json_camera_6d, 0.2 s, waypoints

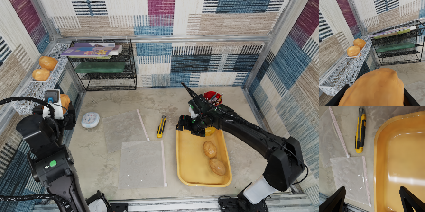R 125 116 843, -39 37 84, 91 31 28, 86. L -348 -4 601, -26 -68 69, 92 3 38, 70. Camera 885, 0 -64 -77
{"right": {"position": [0.125, 0.116, 0.843], "rotation": [0.158, -0.875, 0.457, 0.909, 0.310, 0.279], "gripper": 0.086}, "left": {"position": [-0.348, -0.004, 0.601], "rotation": [0.279, -0.734, -0.619, 0.924, 0.029, 0.382], "gripper": 0.070}}

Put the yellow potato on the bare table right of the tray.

{"right": {"position": [0.151, 0.102, 0.853], "rotation": [0.405, -0.821, 0.402, 0.872, 0.479, 0.101], "gripper": 0.085}, "left": {"position": [-0.383, -0.009, 0.585], "rotation": [0.090, -0.819, -0.567, 0.912, -0.161, 0.378], "gripper": 0.030}}
